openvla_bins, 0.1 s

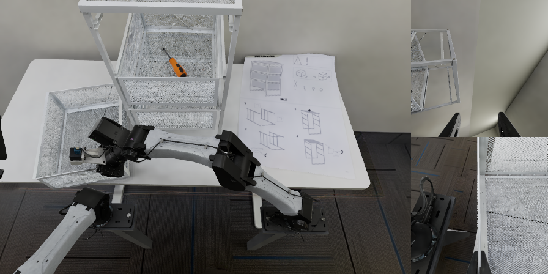R -332 103 770, -69 45 56, -17 -86 48, 3. L -314 -40 335, 27 -95 15, -9 -18 -98, 44. Camera 828, 2 -50 -87

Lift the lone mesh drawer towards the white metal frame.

124 121 120 134 120 132 0 128 128 128 128 128 128 121
